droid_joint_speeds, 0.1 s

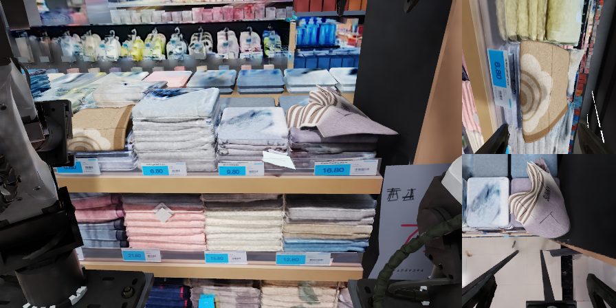R joints 15 77 99 -85 8 13, 272 -180 319, 48 -1 -88, 0 -100 1, 93. L joints 36 60 11 22 25 -77, 282 347 109, 90 14 -40, 40 5 91, 72. Camera -265 -10 337, 90 8 -44, 7 -100 -3

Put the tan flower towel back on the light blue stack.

[0.00, 0.00, 0.00, 0.00, 0.00, 0.00, 0.00, 0.05, -0.22, 0.03, -0.33, 0.01, 0.03, 0.23]
